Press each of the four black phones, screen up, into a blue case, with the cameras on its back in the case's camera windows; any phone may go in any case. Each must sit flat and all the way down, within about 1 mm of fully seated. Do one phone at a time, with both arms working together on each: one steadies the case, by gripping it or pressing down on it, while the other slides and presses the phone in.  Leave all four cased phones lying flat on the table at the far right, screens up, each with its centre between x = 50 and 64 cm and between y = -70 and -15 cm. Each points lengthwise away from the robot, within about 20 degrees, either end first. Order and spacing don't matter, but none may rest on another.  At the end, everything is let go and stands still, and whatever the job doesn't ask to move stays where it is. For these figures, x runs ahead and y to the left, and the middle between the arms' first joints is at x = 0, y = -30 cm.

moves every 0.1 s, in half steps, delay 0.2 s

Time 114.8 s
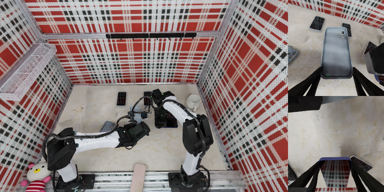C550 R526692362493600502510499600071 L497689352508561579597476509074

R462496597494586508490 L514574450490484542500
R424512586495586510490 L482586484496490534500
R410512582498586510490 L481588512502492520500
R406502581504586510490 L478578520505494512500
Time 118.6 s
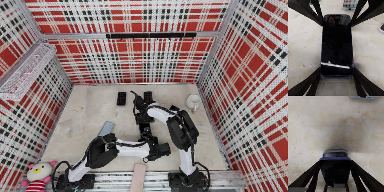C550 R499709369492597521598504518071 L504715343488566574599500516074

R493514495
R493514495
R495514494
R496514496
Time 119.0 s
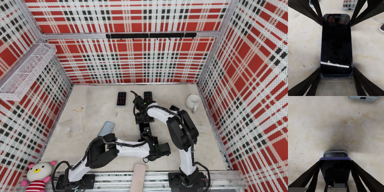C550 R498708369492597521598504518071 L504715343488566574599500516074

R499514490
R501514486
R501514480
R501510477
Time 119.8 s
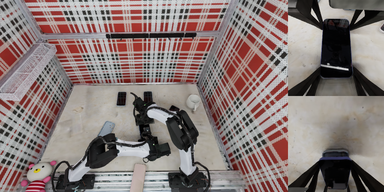C550 R498711368492598520598504518071 L504715343487566574599500517074

R499498487
R501498489
R502498490
R502500490
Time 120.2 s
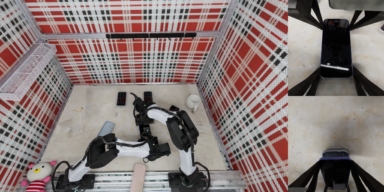C550 R498710367492597521598504518071 L504715343487566574599500517074

R502500490
R502500490
R500506494492500500490
R500512497485500498490
R497518500479498498490
R497522503475498499490
R497518500479498500490
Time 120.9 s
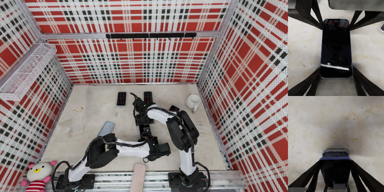C550 R498711367493598520598503518071 L504715343487566574599500517074

R497512500486498502490
R497506500490498501514
R497506500491498502514
R499506501491498502510
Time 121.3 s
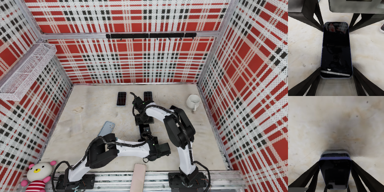C550 R498713367494599514598504518073 L504715343487566574599500517074

R498506515
R500504521
R502502520
R502480517
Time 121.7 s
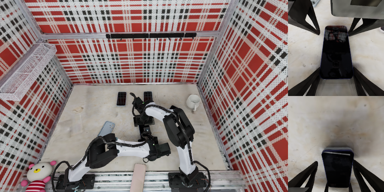C550 R497714365493599507598506518083 L504715343487566574599500517074

R502464514
R502458509501500499500
R506458503
R511466485490500495500
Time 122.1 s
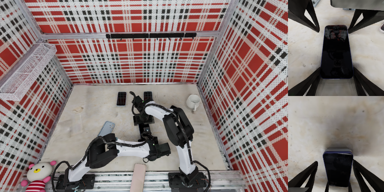C550 R496710367492599509598506518083 L504715343487566574599500517074

R516472470483500494500
R518482457475498493474
R519496450471498492474
R519512453471498492464
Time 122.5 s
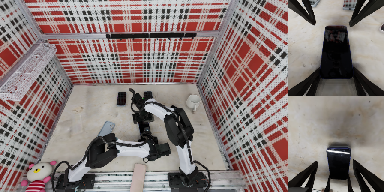C550 R497705365493600503598506519065 L504715343487566574599500517074

R519524458473498492477
R516526470480500493466
R512522481486500497477
R510524488492500497475
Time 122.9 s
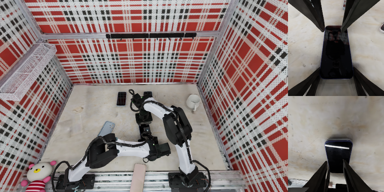C550 R498708361496600493598505519020 L504715343487566574599500517074

R509528489494500497486
R508536490
R508542490
R508546490
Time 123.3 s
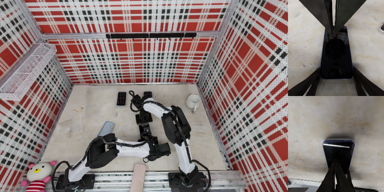C550 R498710360496600492598506519000 L504715343487566574599500517074

R508546490
R508534490
R509530489
R510528488
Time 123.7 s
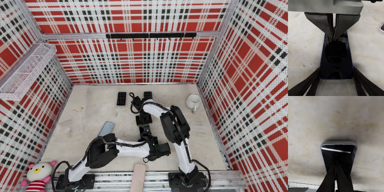C550 R498713360496600491598506519000 L504715343487566574599500517074

R510528488
R510526488494500497500
R510524488494500497500
R510522488494500497500
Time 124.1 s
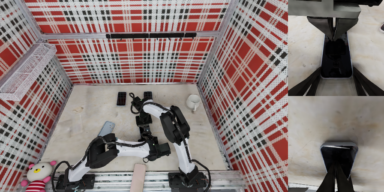C550 R498714361496600492598506519000 L504715343487566574599500517074

R510522488494500497500
R518492484490500492500 L500498500500498497490
R526460481486500491500
R529410514499518490524 L494494500500500503490
R530366548515536489524 L492490500498500507490
R547388590537548496540 L498462510500500500490
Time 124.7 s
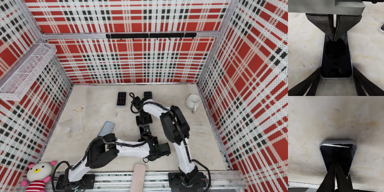C550 R499711361497599489598505517007 L504715343487566574599500517074

R570426612550554501526 L508436520503500494490
R621464609557564497539 L513406561508506488490
R651472612565572495527 L521378600514514479490
R668474598566572489536 L508376645517518480490
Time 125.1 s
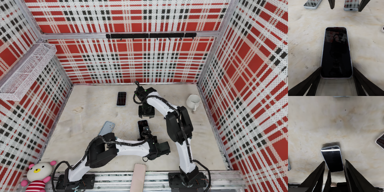C550 R507700375497600507600503494060 L502713345486566574599504516074

R670468594564570485523 L492392672518520481490
R662474580555558483512 L480418683517522489490
R656482567543550482500 L482432685516524491490
R622482548533536486500 L486440678515528492490
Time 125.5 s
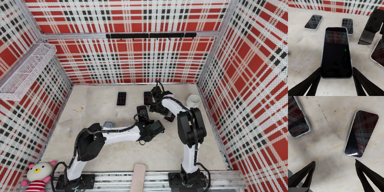C550 R537704386513595528591500458096 L495697376491562578599497513074

R593476537525524488500 L491440674513528491490
R550470525519514494500 L496450671512528489490
R523468517514506495500 L497470668509526489490
R509468510513504496500 L505498639508522488490
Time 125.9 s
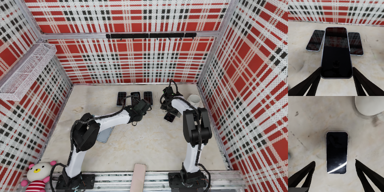C550 R551706389520593531584499447096 L483691403494561579600499508074

R508470509513502496500 L515514611508518485490
R508470509513502496500 L535532560509512483490
R508470509512502495500 L551538526512510484490
R507470507512502495500 L559532511514508482490
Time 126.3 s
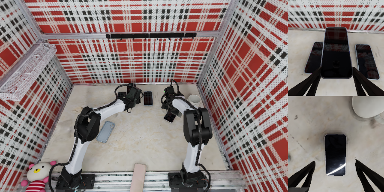C550 R551706390520593531584500446096 L476698417494564577600501507074

R507470507510502496500 L555530510514508482490
R505476506509502498500 L542534508511506485490
R504488504 L532538506506506489490
L529526506506504489490
